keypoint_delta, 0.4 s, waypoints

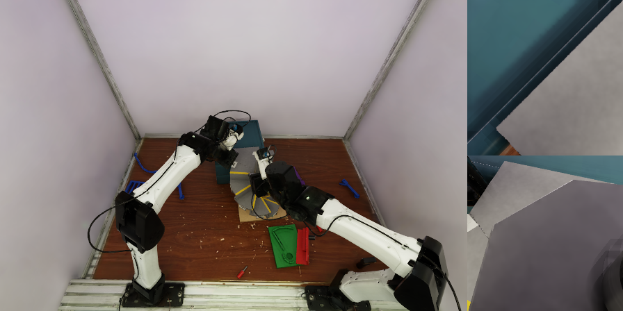R 87 618 439, -32 51 80, 93 -2 37, 54. L -11 640 529, 39 79 47, 76 1 -65, 0. Camera 874, 0 77 64, 100 0 0

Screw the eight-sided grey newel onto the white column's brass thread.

R532480514448481447412482486 L500500500499500500499500500
